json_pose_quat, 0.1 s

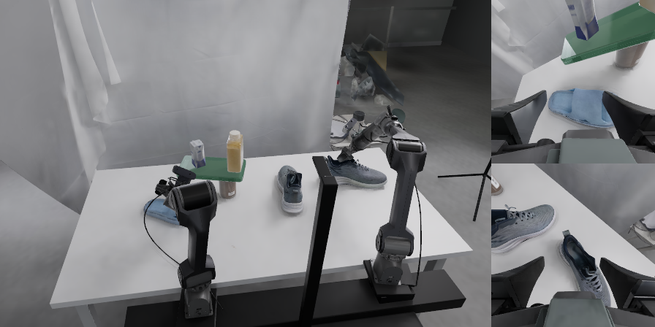R 478 -343 170, 47 34 -82, 66 -75 7, 104. L 366 344 135, 86 1 -52, -23 -88 -41, 98. Camera -656 272 932, 82 -14 -56, -17 -99 0
{"right": {"position": [0.478, -0.343, 0.170], "rotation": [0.074, -0.888, -0.346, -0.293], "gripper": 0.104}, "left": {"position": [0.366, 0.344, 0.135], "rotation": [0.124, -0.846, 0.208, -0.476], "gripper": 0.098}}

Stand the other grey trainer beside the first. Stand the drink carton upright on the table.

{"right": {"position": [0.467, -0.283, 0.173], "rotation": [0.103, -0.925, -0.263, -0.255]}, "left": {"position": [0.402, 0.323, 0.188], "rotation": [0.117, -0.860, 0.139, -0.477], "gripper": 0.086}}
